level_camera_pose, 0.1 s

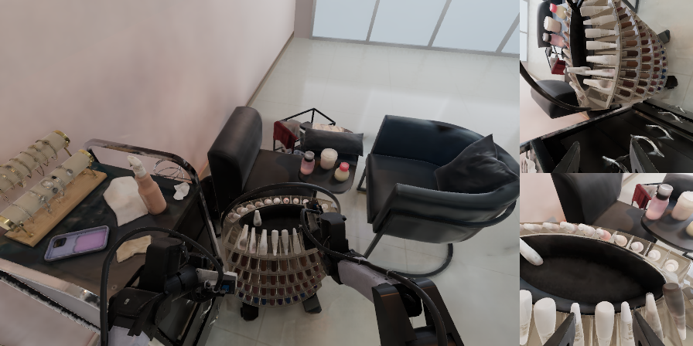R 146 734 474, -23 53 81, 96 -3 29, 46. L -132 641 294, 43 68 59, -5 67 -74, 42. Camera 1111, -1 71 70, 100 2 0
R536684369477553581596497529046 L467660323543568559495567426042

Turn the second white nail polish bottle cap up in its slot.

R535685369477555580595497530031 L467660323543568559495567426043
